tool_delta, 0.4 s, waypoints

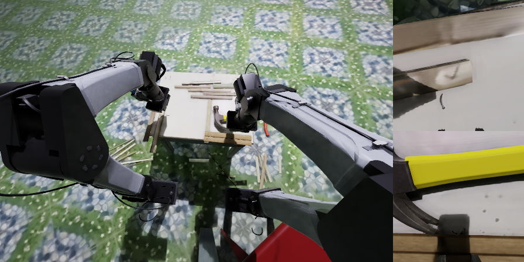R 135 499 200, -4 99 12, 99 6 -9, 20. L -166 503 304, 2 99 14, 28 -14 95, 24. Camera 560, -4 94 35, 100 4 0

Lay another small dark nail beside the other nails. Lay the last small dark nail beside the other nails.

R497502503498499501499 L492498499500500494501
